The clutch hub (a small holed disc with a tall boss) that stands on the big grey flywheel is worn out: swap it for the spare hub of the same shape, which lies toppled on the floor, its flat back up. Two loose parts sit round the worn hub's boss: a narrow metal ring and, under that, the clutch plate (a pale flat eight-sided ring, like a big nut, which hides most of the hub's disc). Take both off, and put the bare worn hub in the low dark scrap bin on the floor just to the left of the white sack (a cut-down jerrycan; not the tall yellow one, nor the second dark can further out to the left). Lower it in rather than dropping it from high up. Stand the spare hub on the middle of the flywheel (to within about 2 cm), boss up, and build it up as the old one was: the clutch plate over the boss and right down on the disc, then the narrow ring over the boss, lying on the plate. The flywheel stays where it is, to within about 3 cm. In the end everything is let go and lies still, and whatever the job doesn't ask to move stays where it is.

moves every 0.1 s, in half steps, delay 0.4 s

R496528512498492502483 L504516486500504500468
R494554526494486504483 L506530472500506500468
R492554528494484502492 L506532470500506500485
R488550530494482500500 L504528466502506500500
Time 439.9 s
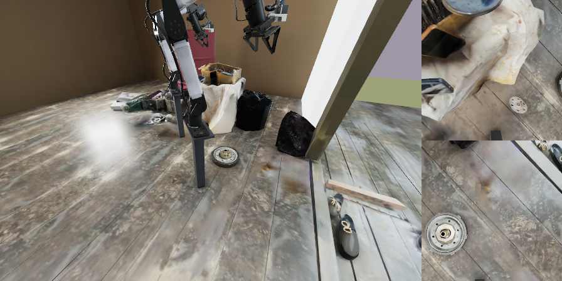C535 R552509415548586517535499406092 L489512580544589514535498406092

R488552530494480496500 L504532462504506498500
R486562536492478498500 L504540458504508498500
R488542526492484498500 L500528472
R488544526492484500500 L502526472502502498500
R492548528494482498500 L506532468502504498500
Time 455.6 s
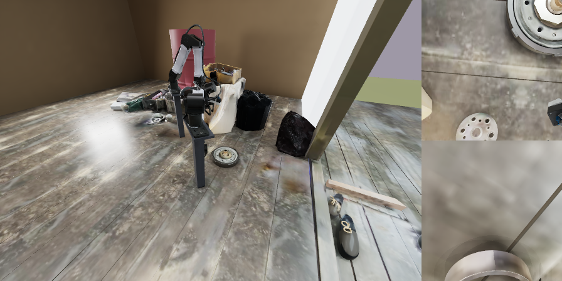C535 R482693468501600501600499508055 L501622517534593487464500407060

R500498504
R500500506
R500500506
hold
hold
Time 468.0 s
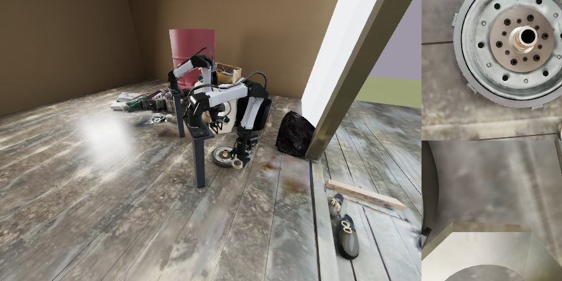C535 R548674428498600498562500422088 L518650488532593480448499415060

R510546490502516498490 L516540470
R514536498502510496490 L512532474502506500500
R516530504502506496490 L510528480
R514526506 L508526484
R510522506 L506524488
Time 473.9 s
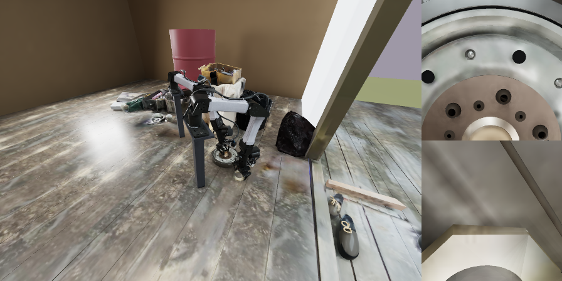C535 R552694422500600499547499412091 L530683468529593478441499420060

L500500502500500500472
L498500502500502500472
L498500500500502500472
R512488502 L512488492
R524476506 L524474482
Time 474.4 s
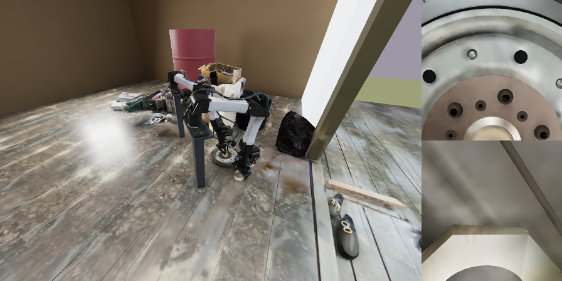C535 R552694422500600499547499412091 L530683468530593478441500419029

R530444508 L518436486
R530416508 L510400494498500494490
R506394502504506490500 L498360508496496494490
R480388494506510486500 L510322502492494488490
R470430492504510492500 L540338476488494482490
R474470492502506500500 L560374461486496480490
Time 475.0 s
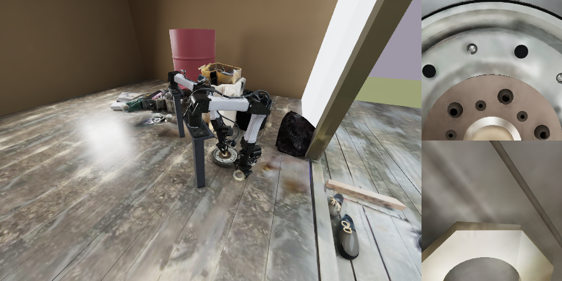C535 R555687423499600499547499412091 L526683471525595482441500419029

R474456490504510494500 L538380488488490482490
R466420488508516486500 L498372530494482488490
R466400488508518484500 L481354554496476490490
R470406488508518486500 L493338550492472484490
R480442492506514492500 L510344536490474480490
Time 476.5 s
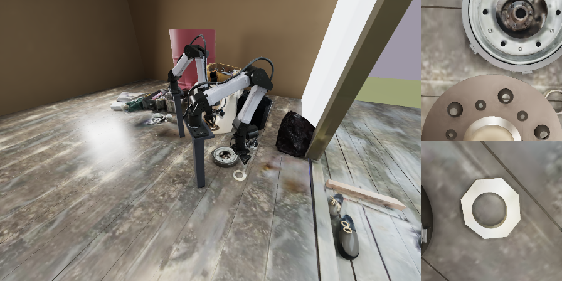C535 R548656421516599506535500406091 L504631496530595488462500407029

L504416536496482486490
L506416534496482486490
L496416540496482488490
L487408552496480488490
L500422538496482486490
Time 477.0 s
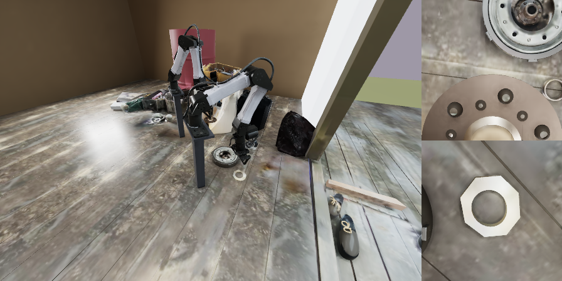C535 R548656420516599506535500406091 L500619503532594490470500405029

L502424540496480484490
L493426548498480486490
L481420560500476488490
L495432546498480486490
L497434546498478486490
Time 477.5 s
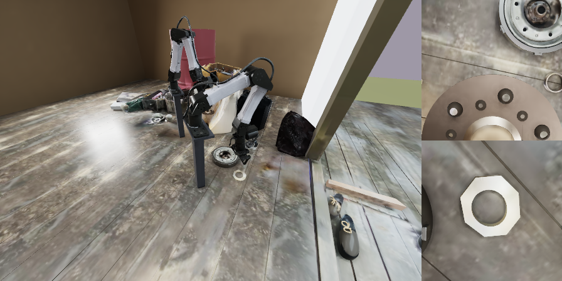C535 R548656420516599506534500406091 L495609509534594492478500402029

L489436556498476488490
L479432566500474488490
L491442550500480486490
L493444552500478486490
L485448562500476488490
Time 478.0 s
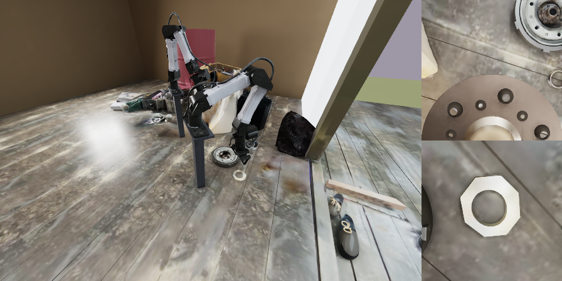C535 R548656420516599506534500406091 L489598519534594497489500401029

L477444574500472488490
L489452556500478486490
L489456556502476486490
L481458566502474490490
L473456578502470490490
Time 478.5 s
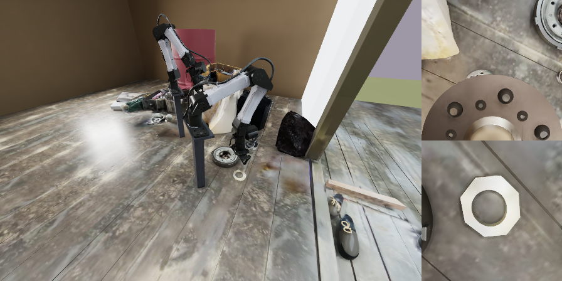C535 R548656420516599506534500406091 L482588531535594501503500400029

L487462560502476488490
L485468558504480488490
L477470568504478492490
L473464578504474492490
L483470556504484490490
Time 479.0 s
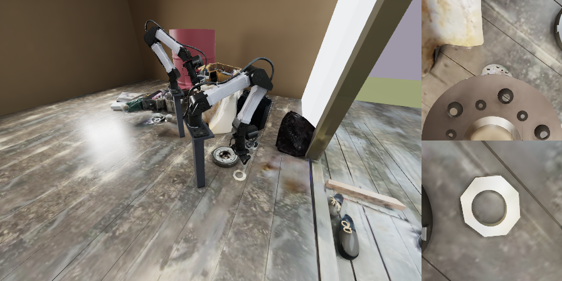C535 R548656420516599506534500406091 L477580544536593508523500403029

L485470554502486490490
L483468562502482490490
L477466574504478492490
L493466552504488490490
L495460552504490488490
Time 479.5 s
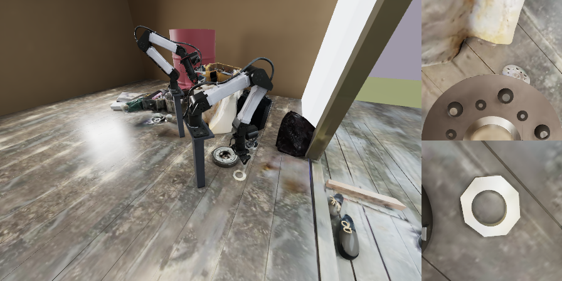C535 R548656420516599506534500406091 L469577558533593516542501409029

L495454562504486486490
L489450578506480486490
L497454558508490486490
L495456558508492488490
L489460564508488488490
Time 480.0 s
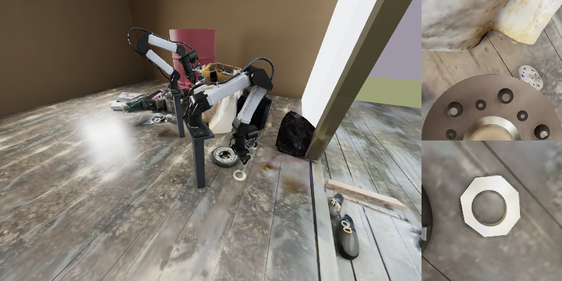C535 R548656420516599506534500406091 L463576569528594521558501418029

L483456580510482490490
L495458564512490488490
L495458570512490488490
L487460576512486488490
L479458590514480488490
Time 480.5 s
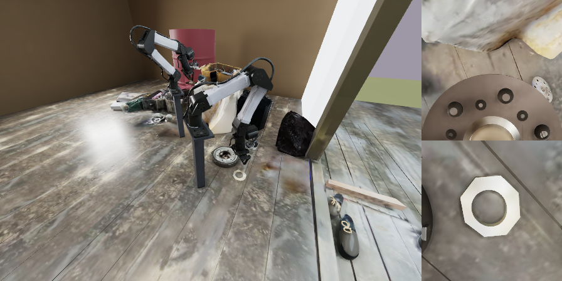C535 R548656420516599506534500406091 L456573581524594526572500431029

L489460572514488490490
L487462572514488490490
L481466580516484490490
L471464594516478492490
L481464576516484492490
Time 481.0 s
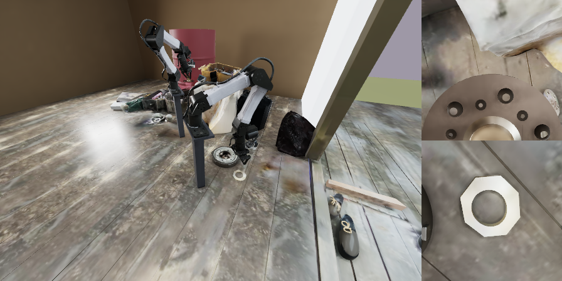C535 R548656420516599506534500406091 L450572594520594529582500443029

L479466576516484492490
L471468582516480494490
L463470594516476494490
L471468578516482494490
L469472576516480496490
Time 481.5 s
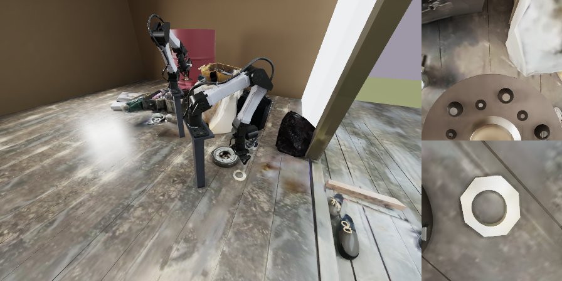C535 R548656420516599506534500406091 L443573607516593533590500457029

L463474582516476496490
L453476595516472496490
L461472578516476498490
L459474578516476498490
L453476581516474498490
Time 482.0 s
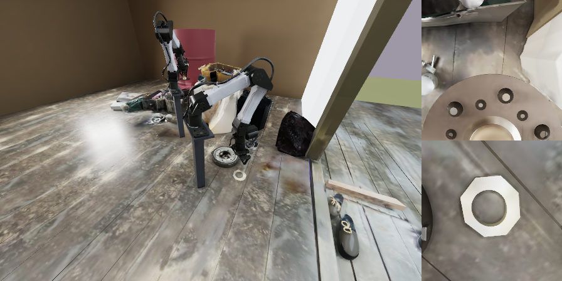C535 R548656420516599506534500406091 L436574618512593536595500469029

L445480591516472500490
L455476577516476500490
L459474570516478500490
L461470566516480500490
L463470564516482502490
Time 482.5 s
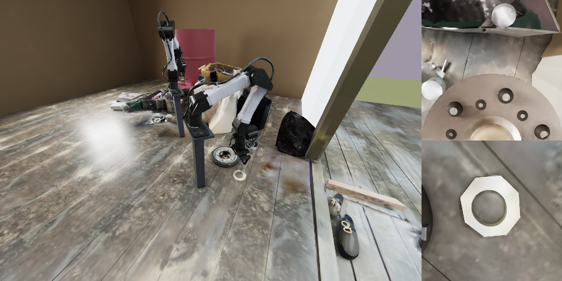C535 R548656420516599506534500406091 L428577630507592538599499485029

L467468558516484502490
L469468552516486502490
L471466550516488502490
L473466548516488502490
L475464546516490502490
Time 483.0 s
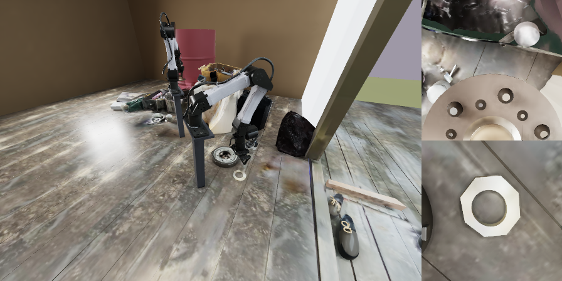C535 R548656420516599506534500406091 L423580638503592539600499495029

L476464544516490502490
L474464544516490502490
L476462542516490504490
L480462538516492504490
L484460534516494504490
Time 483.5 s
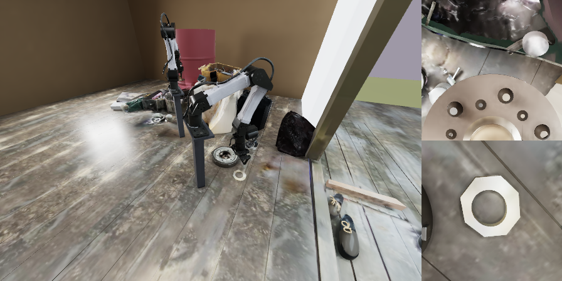C535 R548656420516599506534500406091 L420581641501592539600499501029

L486460532516496502490
L486460532516496502490
L486460532514496502490
L488464526512498502490
L492474516510498502490
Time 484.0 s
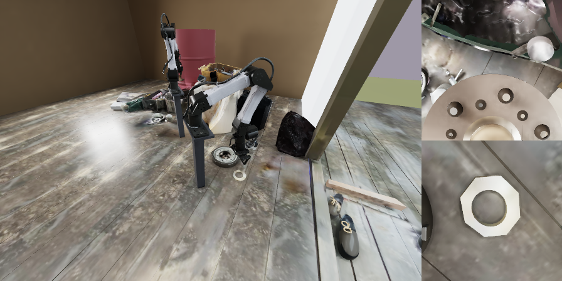C535 R548656420516599506534500406091 L419581642500592540600499503029

L496486506
L498488502
L500490498
L500490498
L500492498
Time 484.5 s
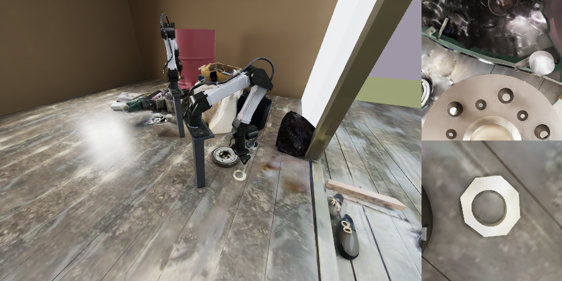C535 R548656420516599506534500406091 L417578647498590544600500504029

hold
L500504496
L500506496
L500506496
L500504496
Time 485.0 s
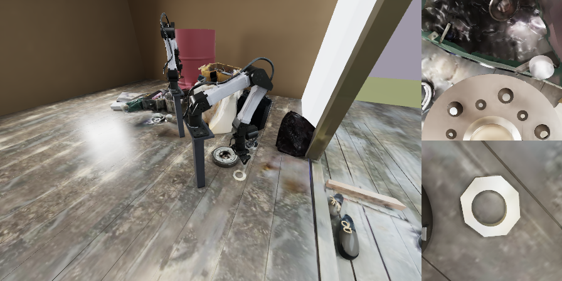C535 R548656420516599506534500406091 L417576647498589546600500504029

L500504496
L500504496
L502504496
L502506496
L502504496
L502504496
L502504498
L502504498
L498526518
L494548536
L494562542496498500490
L492578542492496498490
L489570558
L485562576
L487546562
L487552556500496500490
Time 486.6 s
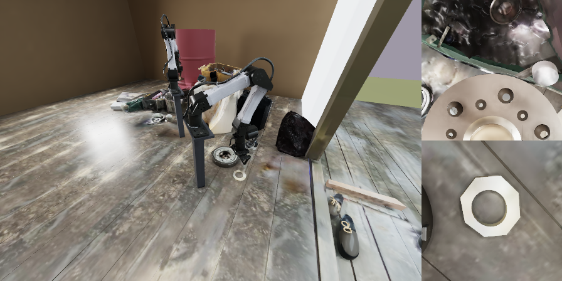C535 R548656420516599506534500406091 L417585650498589545600500505029

L487558560
L485568572500496500490
L489558554
L487560552500496500490
L487562560
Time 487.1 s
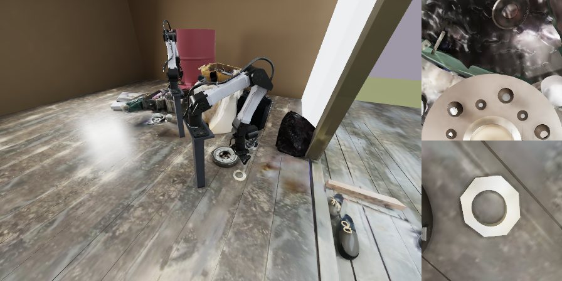C535 R548656420516599506534500406091 L415597662497589546600500507029

L485572570502494500490
L487562552
L487568546
L487570550
L485582556502496500490
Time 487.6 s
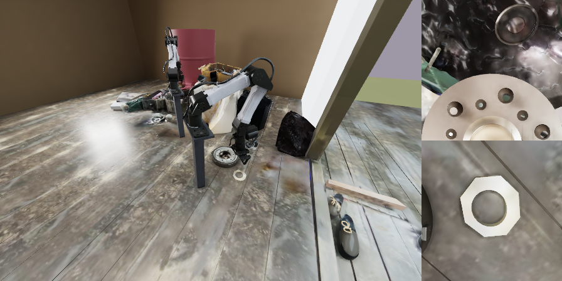C535 R548656420516599506534500406091 L413607671496589546600500509029

L488570540
L490576534
L490580538
L490590544
L492576530
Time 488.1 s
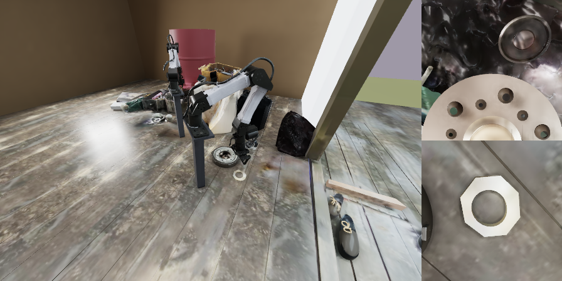C535 R548656420516599506534500406091 L412620679496589546599499511029

L492582522
L492582524
L492586526
L492582518
L494574512
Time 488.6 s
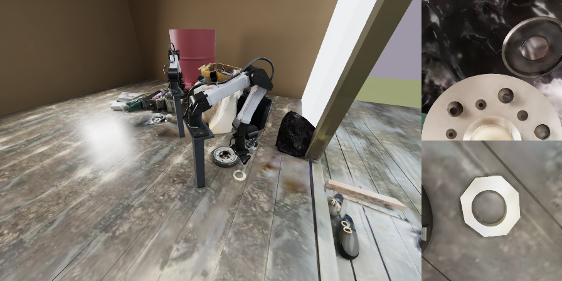C535 R548656420516599506534500406091 L411634684496589545599499511029

L494560512
L494550512
L494544512
L494542508
L494540504
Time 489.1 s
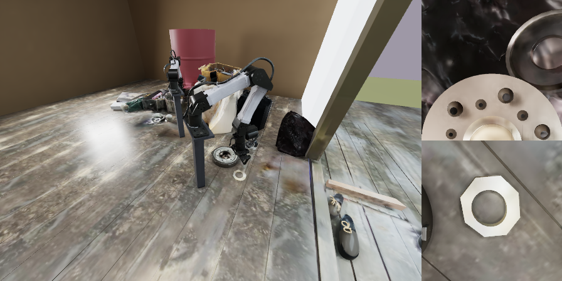C535 R548656420516599506534500406091 L410646688496589545599499511029

L494540502
L496540502
L496540502
L496536500
L496532496
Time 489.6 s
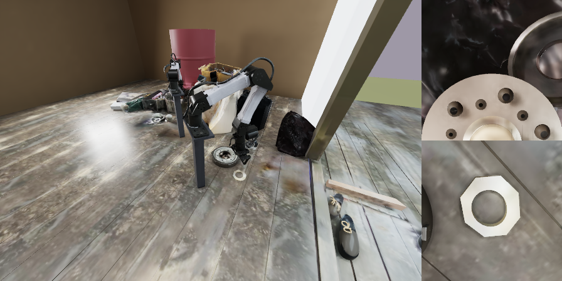C535 R548656420516599506534500406091 L410651690496589546599499511029

L496526496
L496524496
L496524496
L496524496
L496522494
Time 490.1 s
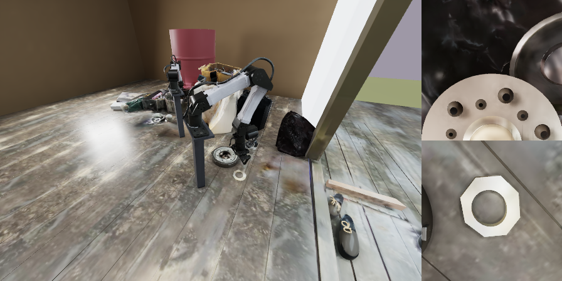C535 R548656420516599506534500406091 L410653691495588547599499511029

L498516494
L498510494
L500508492
L500508492
L500508492
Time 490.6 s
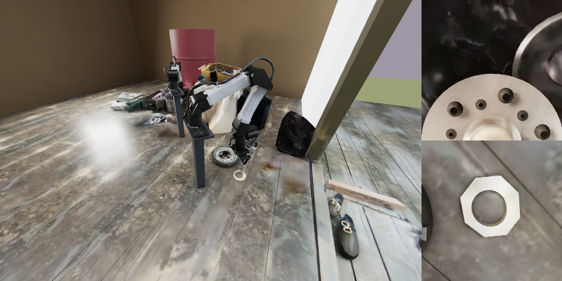C535 R548656420516599506534500406091 L410655691495588547599499511029

L500508492
L500508492
L500508494
L500508492
L500508494
L500508494
L500508494
L500508494
L500508494
L500508494
L500508494
L500506494498498500532
L500506494498498500532
L500506494498498500525
L502494502
L504486508
L504486510
L504458500
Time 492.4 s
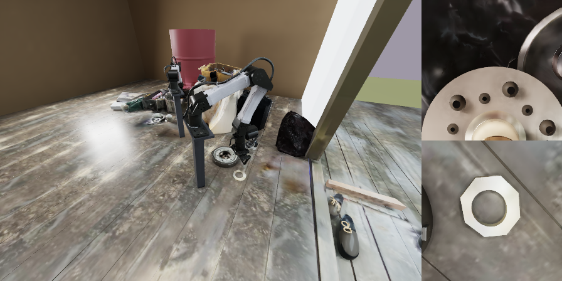C535 R548656420516599506534500406091 L409657689494589545599500512059

L506428492
L504414494
L502386508510502502500
L502380506510502502500
L502378500508502502500
L502398508510502502500
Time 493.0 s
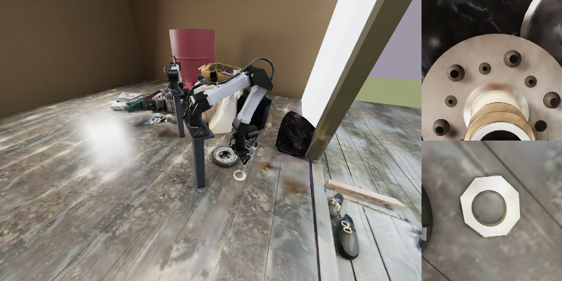C535 R548656420516599506534500406091 L410653684495591542599500513059

L504400502510502502500
L508404486506504502500
L510394480506506502500
L508406494508506502500
L516406490508508502500
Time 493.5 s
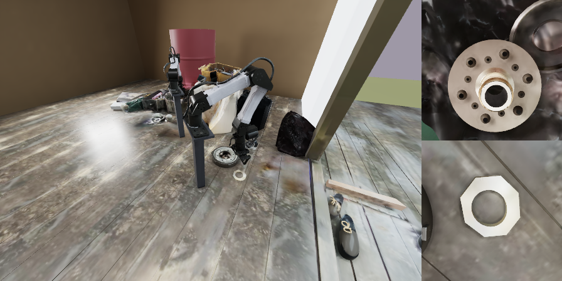C535 R548656420516599506534500406091 L410638681495590543599500513059

L522412472504512500500
L528408458502514500500
L524420476506514500500
L528420474508516500500
L538426460506520500500
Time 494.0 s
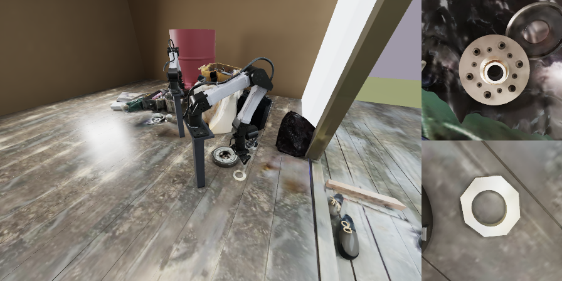C535 R548656420516599506534500406091 L411624674495590542599500512059

L549424449504524500500
L544430470506522498500
L544430468506522498500
L546434459504524498500
L549436449504524498500
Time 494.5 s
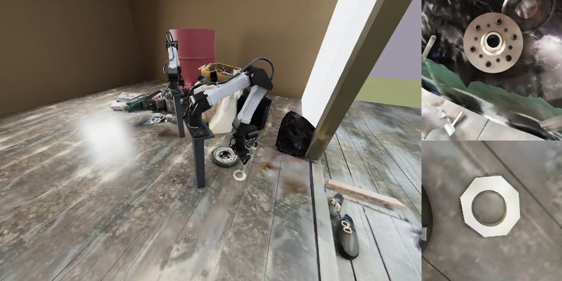C535 R548656420516599506534500406091 L414613665496591542600502506059

L546438463506522496500
L540444468506520496500
L536454472504518496500
L534460474504518496500
L532466478504516496500
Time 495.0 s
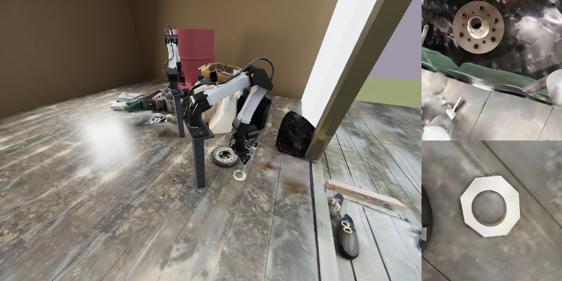C535 R548656420516599506534500406091 L419604657499590543600502498059

L530468480504514496500
L530470482504514496500
L528470484504514496500
L528472484504514496500
L528472484504514496500
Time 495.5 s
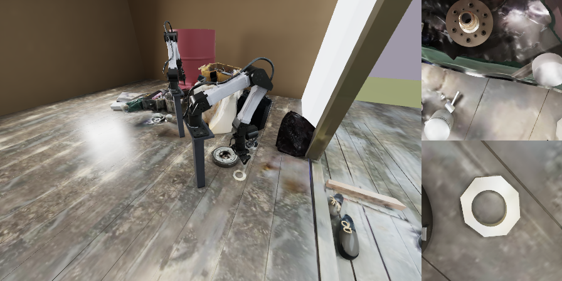C535 R548656420516599506534500406091 L421599652501591543600502493059

L526476488504512496500
L524480492504510496500
L522482494504510496500
L522484494502510496500
L522482494504510496500
